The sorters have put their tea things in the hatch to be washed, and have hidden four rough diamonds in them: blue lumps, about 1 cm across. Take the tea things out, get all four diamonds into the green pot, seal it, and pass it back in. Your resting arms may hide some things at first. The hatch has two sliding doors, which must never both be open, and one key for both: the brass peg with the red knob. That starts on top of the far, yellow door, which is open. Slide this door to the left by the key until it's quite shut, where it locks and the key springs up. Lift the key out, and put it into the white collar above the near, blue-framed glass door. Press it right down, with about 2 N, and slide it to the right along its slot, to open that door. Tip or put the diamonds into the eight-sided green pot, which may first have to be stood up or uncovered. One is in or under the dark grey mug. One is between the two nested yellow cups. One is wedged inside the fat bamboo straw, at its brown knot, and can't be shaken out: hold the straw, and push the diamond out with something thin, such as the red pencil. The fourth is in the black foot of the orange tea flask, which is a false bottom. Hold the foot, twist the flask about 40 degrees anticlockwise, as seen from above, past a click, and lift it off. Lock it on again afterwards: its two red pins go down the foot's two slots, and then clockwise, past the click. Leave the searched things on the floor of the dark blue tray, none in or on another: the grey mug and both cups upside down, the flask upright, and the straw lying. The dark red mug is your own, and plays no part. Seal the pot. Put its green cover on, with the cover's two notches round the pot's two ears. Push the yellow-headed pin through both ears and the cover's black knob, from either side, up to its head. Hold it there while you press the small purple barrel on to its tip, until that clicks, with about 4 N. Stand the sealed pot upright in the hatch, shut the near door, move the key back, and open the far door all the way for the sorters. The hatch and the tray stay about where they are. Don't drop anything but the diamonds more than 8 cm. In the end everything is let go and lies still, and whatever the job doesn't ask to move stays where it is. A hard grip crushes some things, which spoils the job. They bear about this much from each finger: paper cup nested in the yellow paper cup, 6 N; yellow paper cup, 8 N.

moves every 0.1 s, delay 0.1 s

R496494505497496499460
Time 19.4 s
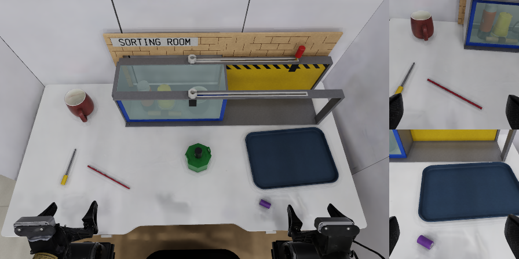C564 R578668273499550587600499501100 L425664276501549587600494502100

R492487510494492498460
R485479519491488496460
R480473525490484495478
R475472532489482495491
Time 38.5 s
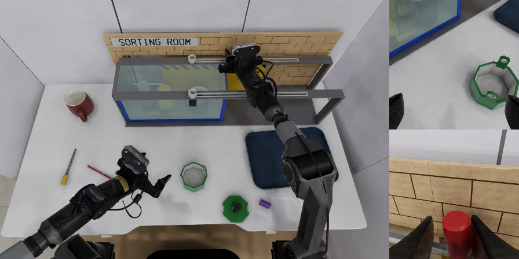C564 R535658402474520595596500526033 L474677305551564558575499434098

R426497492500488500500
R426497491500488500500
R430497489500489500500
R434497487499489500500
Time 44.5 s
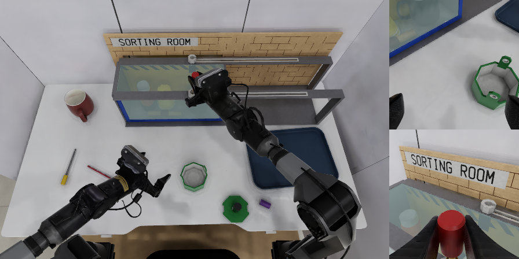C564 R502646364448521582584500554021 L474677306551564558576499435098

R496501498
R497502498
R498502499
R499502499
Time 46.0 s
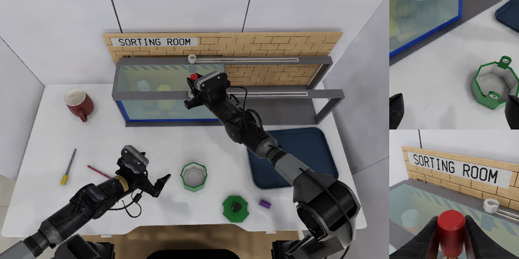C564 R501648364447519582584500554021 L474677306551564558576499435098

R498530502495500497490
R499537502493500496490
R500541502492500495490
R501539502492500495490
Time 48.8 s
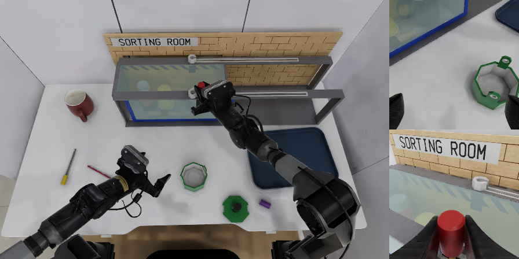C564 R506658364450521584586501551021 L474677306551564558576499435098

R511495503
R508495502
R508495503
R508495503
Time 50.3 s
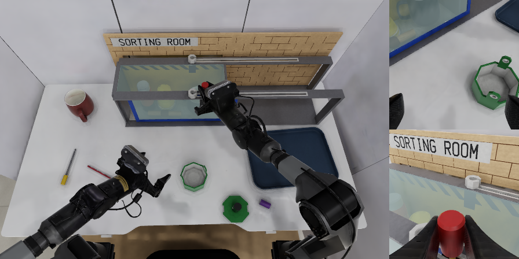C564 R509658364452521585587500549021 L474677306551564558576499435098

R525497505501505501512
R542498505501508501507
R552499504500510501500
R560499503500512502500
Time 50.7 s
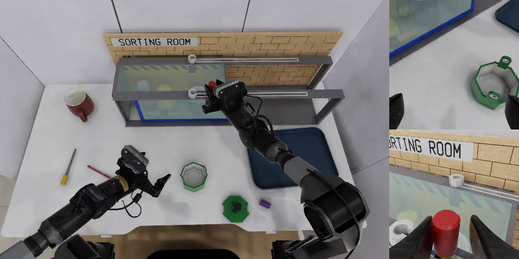C564 R518658365457521588590499544033 L474677306551564558576499435098

R564499503500514502500
R565498502500515503500
R564498501500514503500
R561498500501514503500
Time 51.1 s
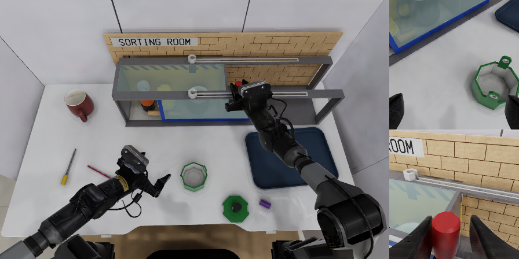C564 R539658366471522593595498530033 L474677306551564558576499435098

R559498498501513503500
R556498498501513502500
R556498498501513503500
R555497498501513502500
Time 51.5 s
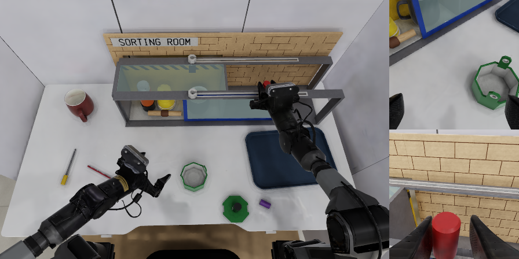C564 R561658366487522597599498514033 L474677306551564558576499435098

R555497497501514503500
R555497497501514502500
R555497498501514502500
R553497498501513502500
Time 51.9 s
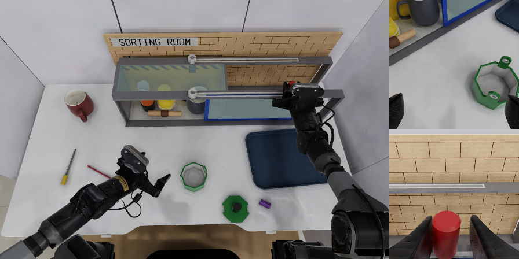C564 R582658366504522598600498497033 L474677306551564558576499435098

R550497497501512502500
R537497498502509502500
R527497499502507503500
R517497500502504503500
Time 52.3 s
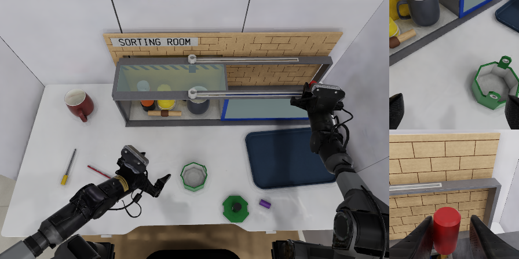C564 R596658364515522596599498485033 L474677306551564558576499435098

R516497501502504503500
R516497501502504503500
R516497500502505503500
R516496501502505503500
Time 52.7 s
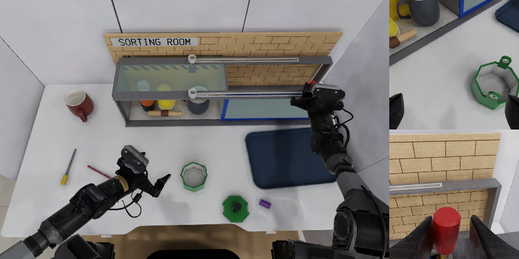C564 R596658364515522597599498486033 L474677306551564558576499435098

R516497501502505502500
R510497501502503502500
R504497502502502503500
R496496498502500503500
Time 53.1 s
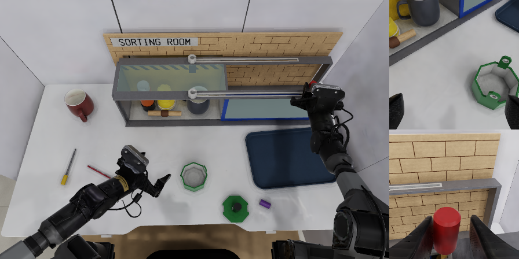C564 R596658364515522597599497485033 L474677306551564558576499435098

R488495494502498503500
R487495479501498503500
R487494464501499503500
R487495461501499503500
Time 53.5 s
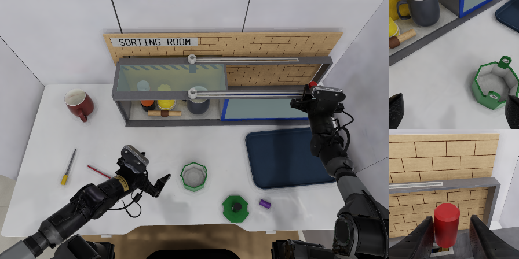C564 R595657360515521597599498485033 L474677306551564558576499435098

R486498465501498503500
R487501479500498502500
R489502490500498502500
R490502498500498502500
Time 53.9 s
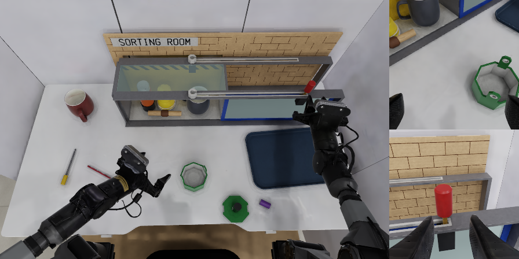C564 R594656350516520597599498484033 L474677306551564558576499435098

R489501500500497502500
R489501500500497502500
R489500500500497502500
R491500500500498502500
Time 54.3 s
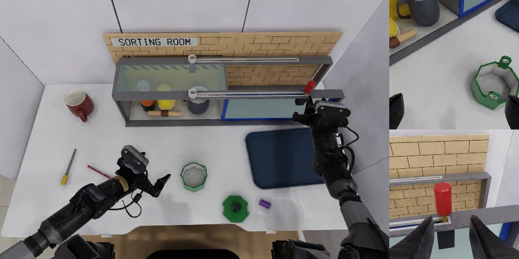C564 R594656350516520597599499484033 L474677306551564558576499435098

R493500501
R495501500
R498501500
hold
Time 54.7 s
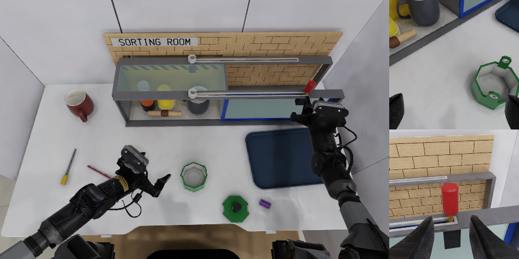C564 R592656350514520597599500486033 L474677306551564558576499435098

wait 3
L516493509502501495500
L531487519503501490500
L549478535507499484500
L560472546509497480500
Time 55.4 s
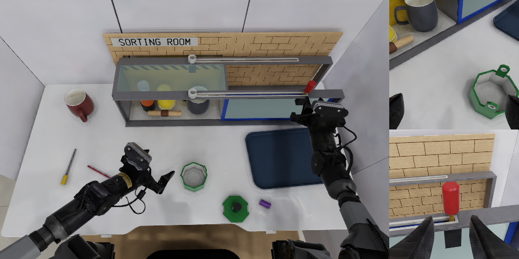C564 R592656350514520597599500486033 L479676309554561559576497435098

L562475556511493479500
L559478561512488479500
L548491565514482484500
L538501567514477488500
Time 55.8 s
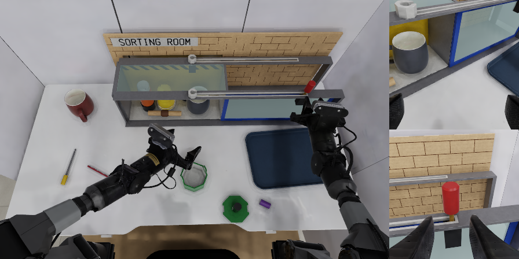C564 R592656350514520597599500486033 L496672324560545566578487438098

L524517563514472494500
L514528557513470499500
L501540548511469504500
L494547542510469508500
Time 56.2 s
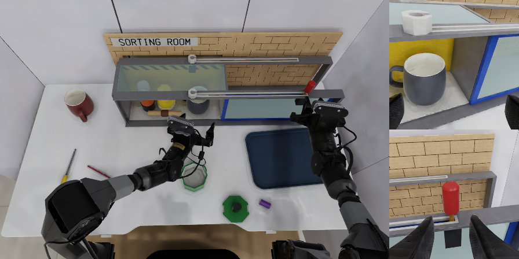C564 R592656350514520597599500486033 L506682347537530588593490464098

L494545541507477507500
L497540542505485505500
L501528538503494502500
L502518535503497500500
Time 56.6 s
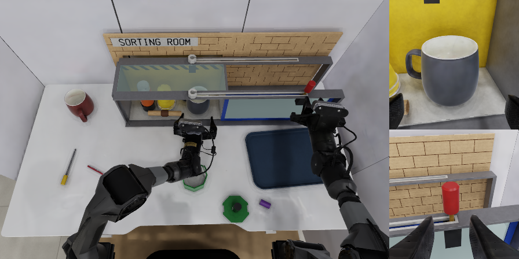C564 R592656350514520597599500486033 L505699360512526596599500487098

L502506523
L505498512
L506494504
L506493502
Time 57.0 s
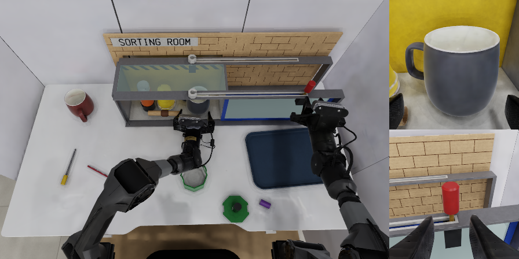C564 R592656350514520597599500486033 L504704368509525596600501491098

L506493501
L506493501
L505494501
L504496500
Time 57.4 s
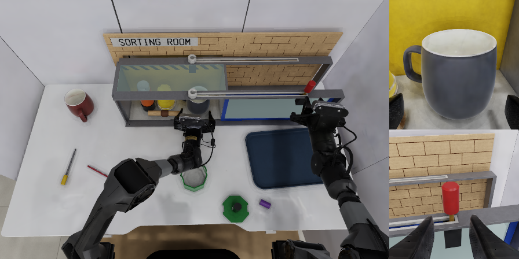C564 R592656350514520597599500486033 L504703368509524597600501490098

L502498500
L502498499
L501498499
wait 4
L501499506
L502499512500501500500
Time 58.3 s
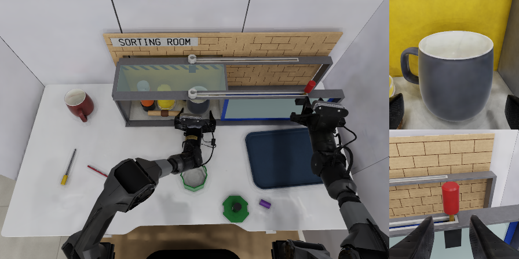C564 R592656350514520597599500486033 L505703368510524597599500489098

L503500522500502500500
L502504529500503501500
L499509530499502502500
L499510527499502503500
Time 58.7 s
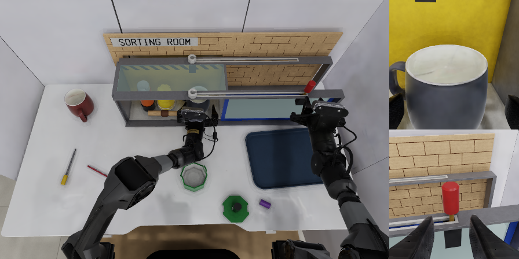C564 R592656350514520597599500486033 L508700373514522597599497487098

L499510520499501503500
L499509514499501503500
L499509508499500503500
L498509505499500503500
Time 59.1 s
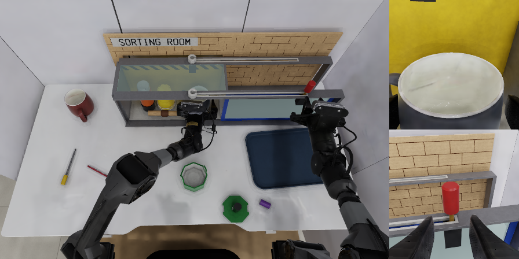C564 R592656350514520597599500486033 L508701381515522596599497486099

L498509503499500503500
L498509502
L497509501
L498509501
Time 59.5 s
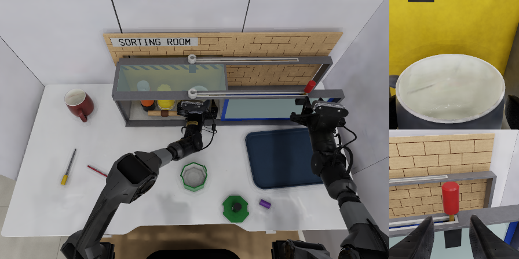C564 R592656350514520597599500486032 L508701381515522596599498486099

L498508501
L498505501
L498502501
L498500501
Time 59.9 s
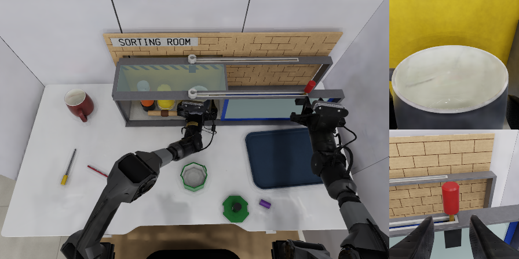C564 R592656350514520597599500486032 L508703381515524596599500485099

hold
hold
R500500500500500500540 L498499502501499500483
R500500500500500500540 L496498504501499499483
R500500500500500500540 L496498504501499499489
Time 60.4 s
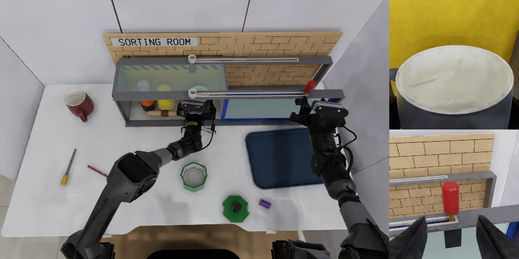C564 R592656350514520597599500486046 L507703381514524596599500485092

R500500500500500500534 L498498502501499500490
R500500500500500500522 L500495500501500500490
R500500500500500500508 L500491499
L501491485
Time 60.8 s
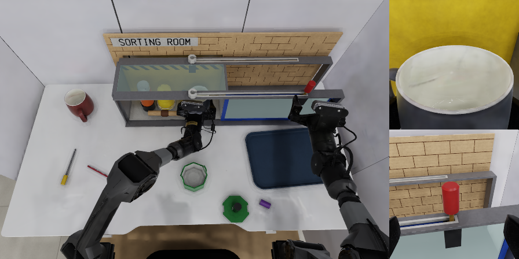C564 R592656350514520597599500486099 L507703382514524596599500486092

L501490471
L503487459
L508484452500500499490
L514477449499500498490
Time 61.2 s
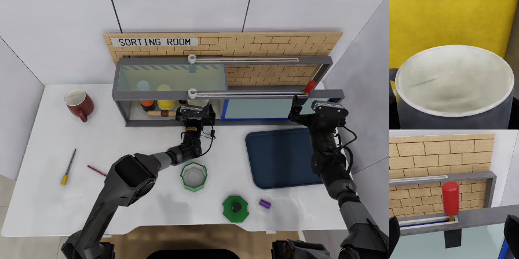C564 R592656350514520597599500486099 L506703374513525596599501486093

L518472448499500498490
L520465449499499498490
L519460450501498499490
L513450455500500491490
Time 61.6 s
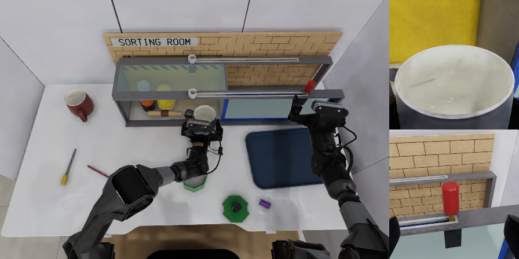C564 R592656350514520597599500486099 L513701357515532593599500484092

L507444458498503484490
L503440470495506473490
L502440480493509466490
L507444486491510463490
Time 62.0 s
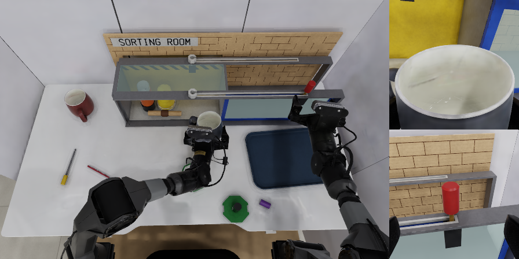C564 R592656350514520597599500486099 L516688344524535590597483481092

L511446489491511465490
L512446489490510467490
L511446487489511469490
L509447486488510471490
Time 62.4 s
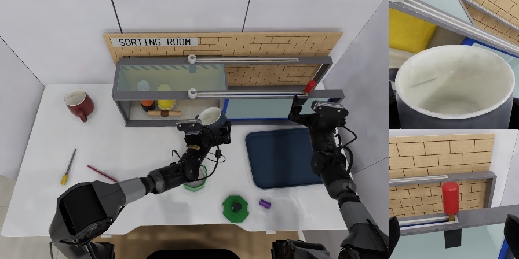C564 R592656350514520597599500486099 L520676340546535581581446477092

L507448484487510473490
R484498498502495502500 L503449483486509476490
R467496496505491503500 L500447482485508477490
R445493489508485506500 L495445481483507479490
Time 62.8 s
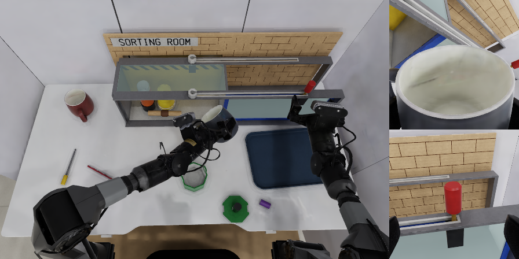C564 R590656349512520597599502488099 L523666334564536568561423484092

R432490484511481507500 L490445480481506481490
R426488477512478509500 L484449479481503484490
R450491482509484506500 L485460485487501489490
R450491479508483507500 L480463485485498491490
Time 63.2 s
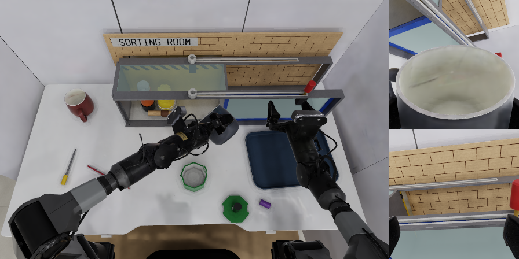C564 R571654346494512599599509505099 L521656329573540555548412499092

R445490472508481509500 L478466487486497493490
R434489463509476511500 L475466487485495493490
R434489454509474513500 L481470493492496494490
R436489450508473513500 L489474497498497495490
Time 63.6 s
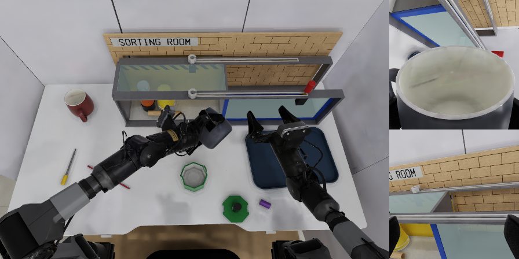C564 R551652336469501595594519530099 L514651323574549547544413521092

R441490444507472514500 L495477500503498495490
R445490440506472514500 L498478501504498495490
R455491443504475513500 L498477502505498495490
R464492449503478511500 L498477502505498495490
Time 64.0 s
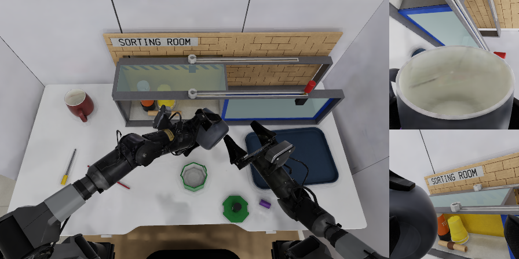C564 R531649319443489582576530557099 L513650322573550546544414525092

R480495467502486507500 L498480503505499495490
R490497482502492504500 L499485503504499496490
R497498492502497502500 L500492502
R498499496 L501497501
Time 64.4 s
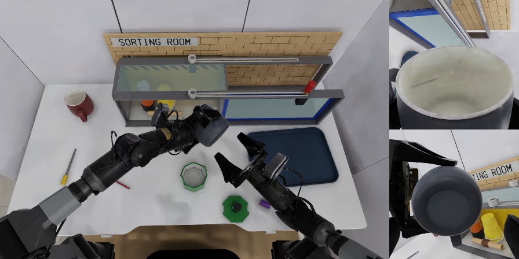C564 R524648310434483573565535568099 L512646323574546549540411522092

R498500497
R499500498
R499501498
hold
